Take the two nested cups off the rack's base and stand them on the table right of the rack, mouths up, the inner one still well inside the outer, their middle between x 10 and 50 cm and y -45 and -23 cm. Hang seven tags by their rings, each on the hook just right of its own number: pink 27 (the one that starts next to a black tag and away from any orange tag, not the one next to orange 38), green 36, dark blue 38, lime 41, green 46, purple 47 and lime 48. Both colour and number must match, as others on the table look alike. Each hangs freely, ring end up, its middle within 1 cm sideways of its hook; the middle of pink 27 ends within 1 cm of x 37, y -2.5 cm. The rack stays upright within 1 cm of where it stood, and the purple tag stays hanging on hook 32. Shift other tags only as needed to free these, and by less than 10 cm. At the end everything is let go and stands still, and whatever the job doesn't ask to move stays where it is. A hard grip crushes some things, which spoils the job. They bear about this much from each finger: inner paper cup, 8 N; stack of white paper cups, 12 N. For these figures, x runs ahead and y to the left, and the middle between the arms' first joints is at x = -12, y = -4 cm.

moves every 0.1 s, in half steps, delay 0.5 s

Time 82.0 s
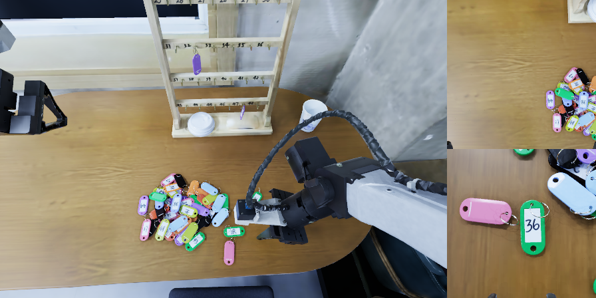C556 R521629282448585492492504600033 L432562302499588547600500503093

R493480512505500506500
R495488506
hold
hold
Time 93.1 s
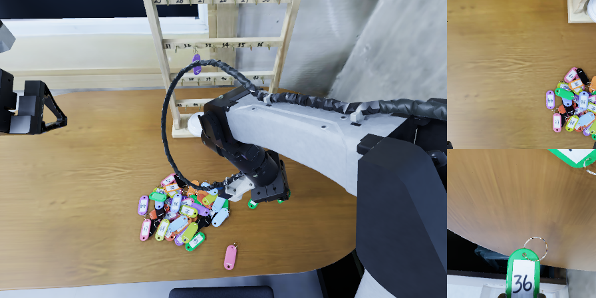C556 R537615299557582492504507600021 L432562302499588547600500503093

R504478534522538517500
R502474537524538521500
R499470537527538524500
R496462545531536529500
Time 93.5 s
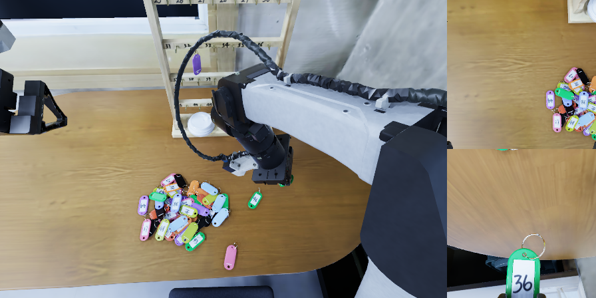C556 R538612305552585493525492596021 L432562302499588547600500503093

R492458547534536531500
R489456550534534534500
R488458551534534534500
R487456553536532535500
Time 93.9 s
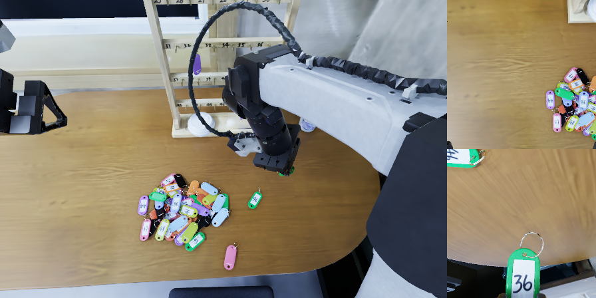C556 R538609310540591492547487587021 L432562302499588547600500503093

R487454556538530537500
R486450557539530538500
R485448562541530539500
R484448561541528539500
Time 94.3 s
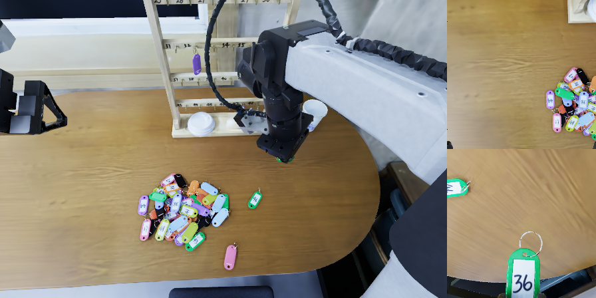C556 R537603315524597500563484576021 L432562302499588547600500503093

R482448562543526539500
R484450561543524539500
R485450562542524540500
R486446565543524539500
